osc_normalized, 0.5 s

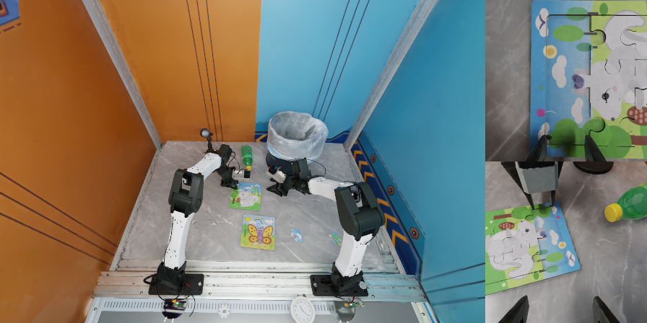R 409 -78 78, 31 72 -61, 93 -38 3, 53. L 437 93 30, -3 -42 -91, -100 10 -1, 31. Camera -122 48 897, 64 1 -77, 1 -100 -1

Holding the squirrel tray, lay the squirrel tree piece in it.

[-0.204, -0.303, 0.019, -0.184, 0.113, -0.280, -0.16, -0.078, 0.017, 0.133, -0.102, 0.016, 0.112, 0.35]
